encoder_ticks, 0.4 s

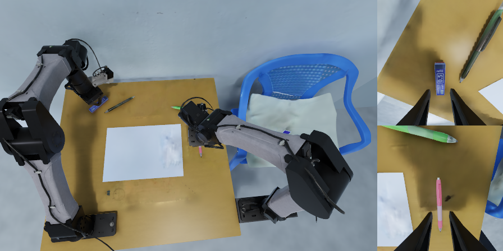R joints 41 102 64 -43 8 41, 267 -102 36, 19 -1 -98, -2 -100 1, 33. L joints -1 136 118 -73 1 45, 457 304 43, -2 0 -100, -72 -69 1, 38. Camera 59 -4 729, 36 -8 -93, -9 -99 5
2515,3206,2774,1557,2142,2518,33,2037,3592,3396,1214,2055,2559,38

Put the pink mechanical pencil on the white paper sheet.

2517,3237,2752,1608,2141,2517,33,2035,3595,3348,1267,2055,2563,39
